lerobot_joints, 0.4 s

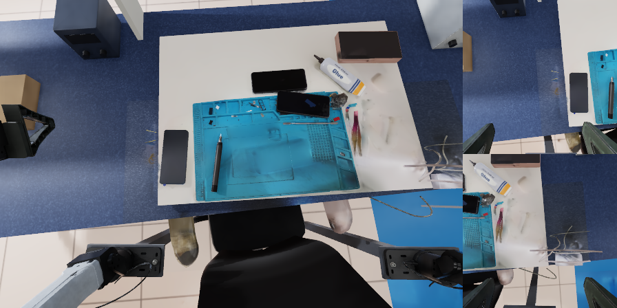R joints -13 78 97 -83 -7 -12, 280 -443 297, 45 2 -89, 1 -100 -1, 92. L joints 13 76 98 -83 6 11, 275 445 309, 49 1 -87, 1 -100 0, 92. Camera 162 109 619, 21 1 -98, 1 -100 0
{"right_j1.pos": -12.8, "right_j2.pos": 77.8, "right_j3.pos": 97.3, "right_j4.pos": -83.3, "right_j5.pos": -6.7, "right_j6.pos": -11.9, "right_grip.pos": 100, "left_j1.pos": 13.3, "left_j2.pos": 76.5, "left_j3.pos": 98.3, "left_j4.pos": -83.2, "left_j5.pos": 6.3, "left_j6.pos": 11.5, "left_grip.pos": 100}

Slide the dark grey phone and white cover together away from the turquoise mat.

{"right_j1.pos": -12.8, "right_j2.pos": 77.8, "right_j3.pos": 97.3, "right_j4.pos": -83.3, "right_j5.pos": -6.7, "right_j6.pos": -11.9, "right_grip.pos": 100, "left_j1.pos": 5.4, "left_j2.pos": 72.6, "left_j3.pos": 87.6, "left_j4.pos": -76.9, "left_j5.pos": 2.5, "left_j6.pos": 4.7, "left_grip.pos": 100}
